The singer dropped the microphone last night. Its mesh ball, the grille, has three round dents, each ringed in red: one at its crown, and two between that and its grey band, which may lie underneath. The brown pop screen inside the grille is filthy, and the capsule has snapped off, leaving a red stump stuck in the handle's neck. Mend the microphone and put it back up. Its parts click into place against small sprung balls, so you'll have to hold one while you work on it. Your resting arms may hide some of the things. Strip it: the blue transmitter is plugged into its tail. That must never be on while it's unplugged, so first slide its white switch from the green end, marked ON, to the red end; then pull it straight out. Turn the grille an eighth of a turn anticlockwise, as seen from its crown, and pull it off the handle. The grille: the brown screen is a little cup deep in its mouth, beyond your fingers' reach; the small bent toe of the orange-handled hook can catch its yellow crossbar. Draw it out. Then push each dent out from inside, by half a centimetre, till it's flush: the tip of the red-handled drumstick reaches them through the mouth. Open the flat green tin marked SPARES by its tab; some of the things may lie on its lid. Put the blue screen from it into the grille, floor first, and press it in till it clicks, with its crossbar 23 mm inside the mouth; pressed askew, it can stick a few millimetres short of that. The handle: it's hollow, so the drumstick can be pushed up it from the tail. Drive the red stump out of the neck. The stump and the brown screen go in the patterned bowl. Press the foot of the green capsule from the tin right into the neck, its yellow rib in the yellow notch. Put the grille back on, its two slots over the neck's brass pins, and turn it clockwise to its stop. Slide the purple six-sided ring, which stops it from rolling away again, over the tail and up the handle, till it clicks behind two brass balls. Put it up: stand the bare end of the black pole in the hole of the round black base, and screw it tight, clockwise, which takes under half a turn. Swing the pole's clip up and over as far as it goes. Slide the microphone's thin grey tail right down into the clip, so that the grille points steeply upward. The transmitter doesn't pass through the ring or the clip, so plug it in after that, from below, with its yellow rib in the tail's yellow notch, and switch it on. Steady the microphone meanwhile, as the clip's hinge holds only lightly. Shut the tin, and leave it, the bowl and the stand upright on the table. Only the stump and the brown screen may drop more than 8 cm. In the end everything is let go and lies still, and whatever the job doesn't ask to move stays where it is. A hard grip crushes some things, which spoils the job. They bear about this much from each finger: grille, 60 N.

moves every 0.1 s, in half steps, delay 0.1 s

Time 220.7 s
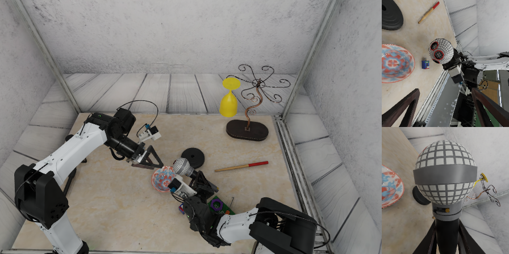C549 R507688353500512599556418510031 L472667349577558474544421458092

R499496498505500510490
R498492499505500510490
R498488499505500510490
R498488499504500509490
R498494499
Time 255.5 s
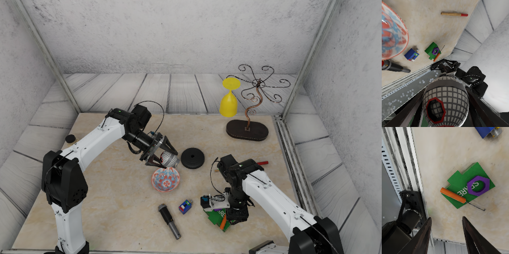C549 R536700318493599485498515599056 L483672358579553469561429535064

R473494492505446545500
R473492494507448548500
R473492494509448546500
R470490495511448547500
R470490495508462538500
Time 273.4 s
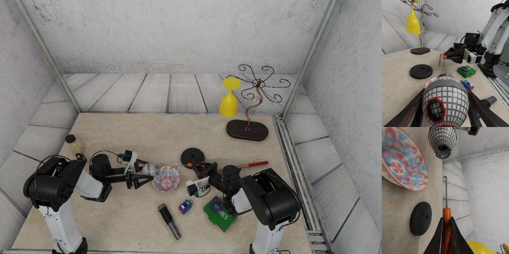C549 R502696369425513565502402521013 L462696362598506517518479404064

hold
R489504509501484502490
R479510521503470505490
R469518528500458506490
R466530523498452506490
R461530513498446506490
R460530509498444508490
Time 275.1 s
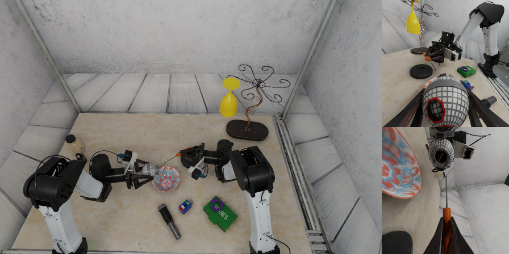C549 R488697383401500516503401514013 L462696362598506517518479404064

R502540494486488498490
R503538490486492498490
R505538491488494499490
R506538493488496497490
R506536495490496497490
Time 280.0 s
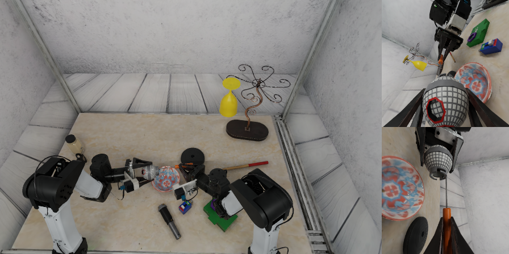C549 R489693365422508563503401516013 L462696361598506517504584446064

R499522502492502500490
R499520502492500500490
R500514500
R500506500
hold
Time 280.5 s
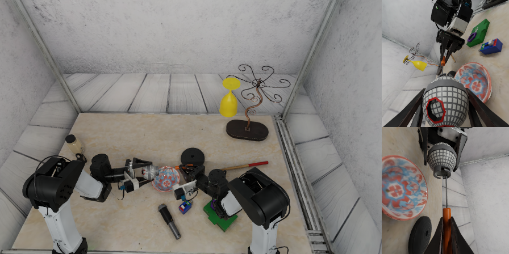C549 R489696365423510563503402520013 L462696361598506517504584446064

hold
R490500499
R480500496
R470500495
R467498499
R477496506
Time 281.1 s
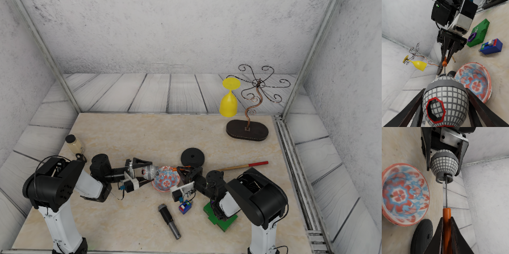C549 R486696364422511562503402521013 L462696361598506517504584446064

R485494508
R487494509
R488496507
R484496506
R484498506
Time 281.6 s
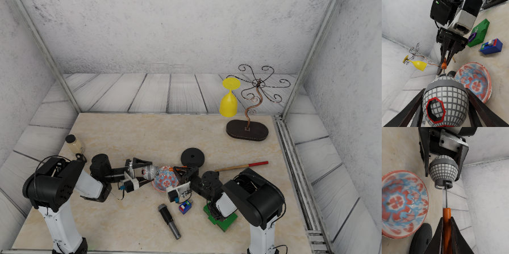C549 R483696363422510562503402520013 L462696361598506517504584446064

R486498506
R486498506
R484498506
R486498504
R490496505
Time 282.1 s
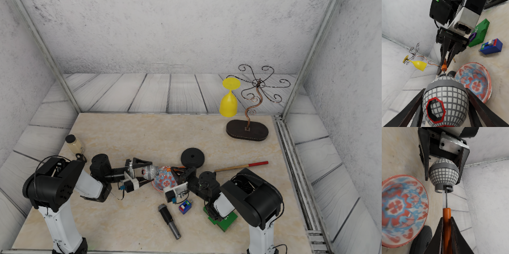C549 R480696363422510562503402520013 L462696361598506517504584446064

R496498507
R498498508
R498496508
R496496507
R496498505
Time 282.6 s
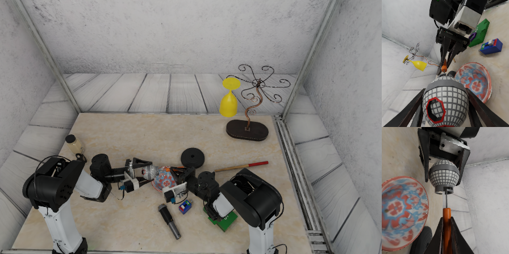C549 R480696363423510562503402520013 L462696361598506517504584446064

R499498504
hold
hold
hold
hold
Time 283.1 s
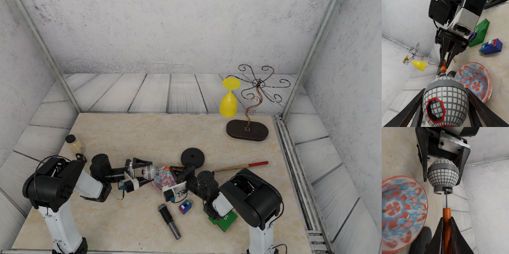C549 R480696364423510563503402520013 L462696361598506517504584446064

hold
L501500498464498494490
L500500500427496487490
L500500500397494482490
L500500500381494480490
L500500500375494478490
L500500500369494476490
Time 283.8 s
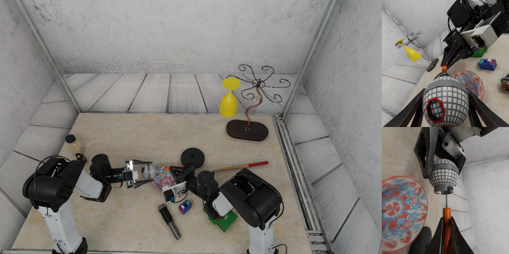C549 R480696364423510563503402520013 L462696361598506518512551415064

L500500500367494478490
L500500500367494478490
L500500500367494478490
L500500500367494476490
L500500500367492476490
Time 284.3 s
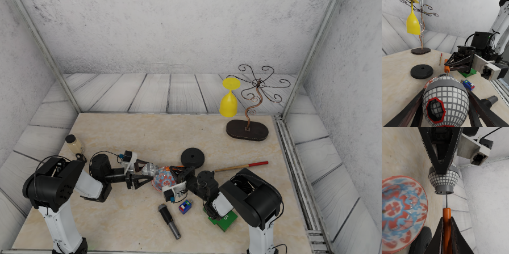C549 R480696364423510563503402520013 L462696362598506518519472406064

L500500500369492476490
R501504498498502499490 L500500500407496483490
R501508498498502501490 L501498502445498490490
R501512496 L501498502474498495490
R501514496497504503490 L501498502488500497490
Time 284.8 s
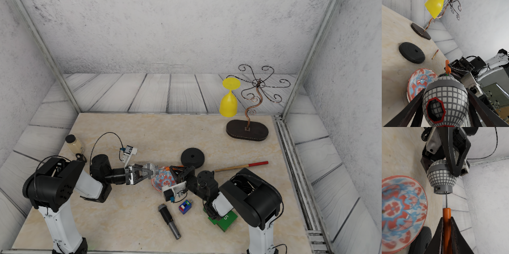C549 R480696364423510563503402520013 L462696362598507518516421441064

R500508494
R500506494
R502506492
R502506494
R502506494
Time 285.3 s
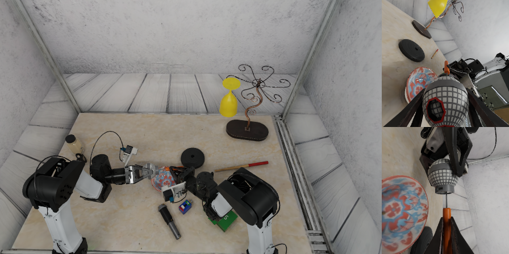C549 R479697364424510564505402520013 L462696362598506518515418445064

R502506494
R502506494
R502504494
R501504496
R501504498
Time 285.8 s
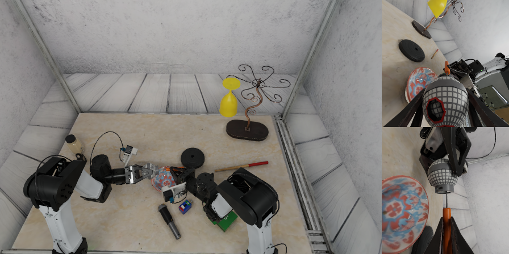C549 R480697364425509565506402521013 L462696362598506518515418445064

R499504498
R499504498
R499504498
R499506498
R499506498
R499506498
R499504498
R499504498
R499506498
R499504498
R501504498
R501504498
R501504498
R501504498
R501504498
R506506500
R514506502
R518506503
R520506504
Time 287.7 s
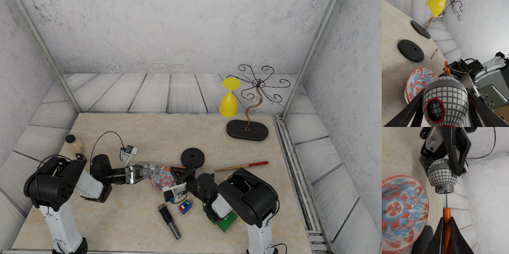C549 R480697364424509565506402521013 L462696361598506517515418444064

R522506504
R524506505
R523504507
R526506510 L496498505
R528504510 L496498505
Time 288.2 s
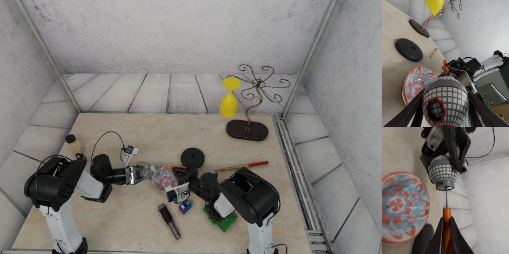C549 R483697364423509564506402521013 L463696361599506515514418444064

R530504513 L496498505
R532506512 L497500503
R538506513 L497500503
R530504511
R527504508
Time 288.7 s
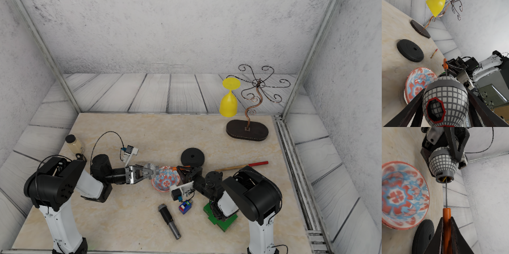C549 R487698365423509564507403522013 L463696361598506517515418444064

R525504507
R529504508
R529502508
R526496512
R524476517509502505490 L505506489
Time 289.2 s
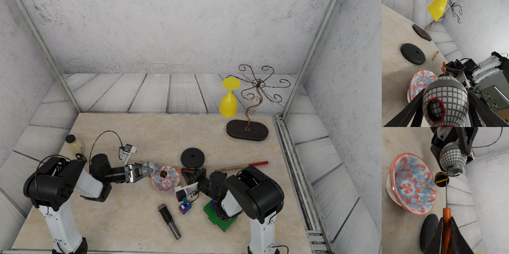C549 R491702365423515563503404526013 L462695363598505520516420442064

R521468521513504506490 L504508487494504500490
R516468517513504506490 L504508487494504500490
R508464517515504506490 L503508488494504500490
R508464517515504506490 L503508488494504500490
R508464517515504506490 L501508490494504500490
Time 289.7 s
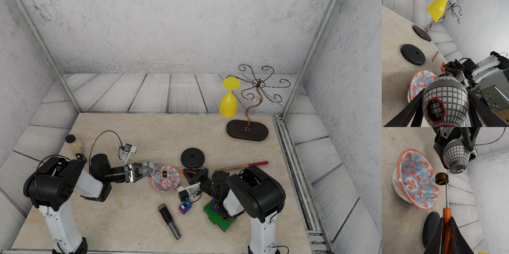C549 R493703365423516562502404528013 L462695363598505520516420442064

R508464517515506506490 L501506490496502501490
R508466517515504506490 L502506492
R504468514513504506490 L502504494
R503476511509504505490
R500484508505502504490
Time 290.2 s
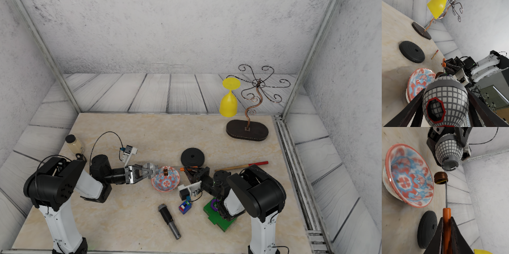C549 R494700366424512564504403523013 L462696362598506518515419444064

R498490506
R499494504
hold
hold
hold
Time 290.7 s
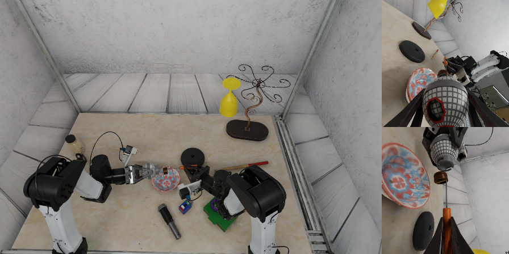C549 R494699367424509564506402521013 L462696362598506518516419444064

hold
hold
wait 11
R497496497499500483490 L506482487
R495492494499502466490 L512462472500502500490
R493488494499502454490 L515448463
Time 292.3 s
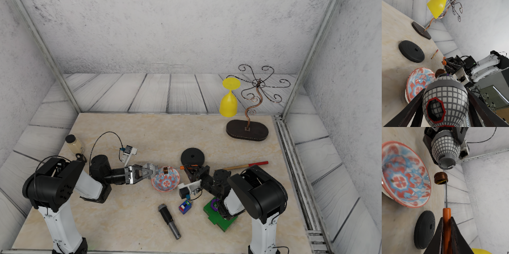C549 R494698367425512565504403522013 L462695361598506518515419443064

R491504489495504444490 L515444463
R493534488488506436490 L508472479493498502490
R496552486485508431490 L504498493487496502490
R500552487484510428490 L501518504485496502490
R500546487485510429490 L500520506487496502490
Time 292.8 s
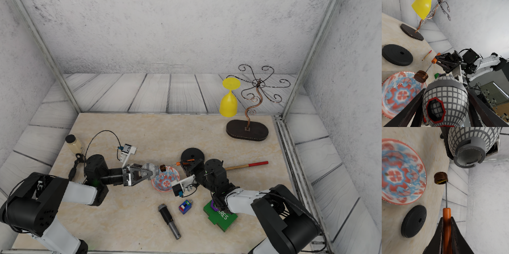C549 R490690367432530567478405520013 L464684354599505516513422439064

R500538487487512431490 L501516504489498501490
R500536485489512432490 L501516504489498501490
R502534486491512433490 L501514504492498500490
R501530488491512433490 L501510504494498500490
R503538490490514435490 L501504502
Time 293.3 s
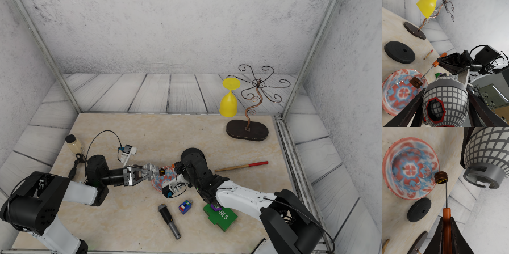C549 R486690365450553569449418526013 L464686355598506517515419443064

R503552490490514435490
R514576489491510447490
R519586491492506462490
R523572494495504476490
R514566494497500482490
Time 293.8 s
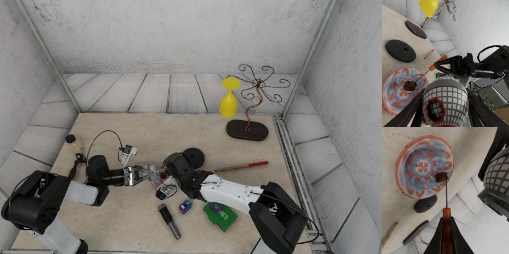C549 R484695364470565569432435532013 L465687355598506518515418444064

R508558494497498489490
R504552495498496491490
R502550494498496491490
R501546496498496491490
R501546496498496491490
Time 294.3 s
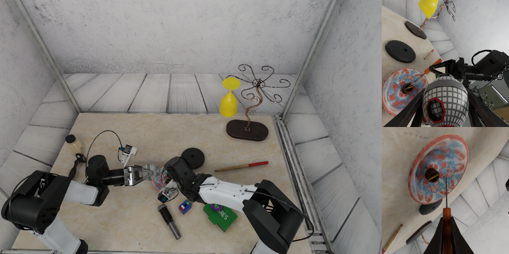C549 R486700364473567569431436534013 L465687355598506518515419444064

R504546495498496491490
R504548493498496491490
R504548493498496491490
R504542495496496491490
R504536495496496491490
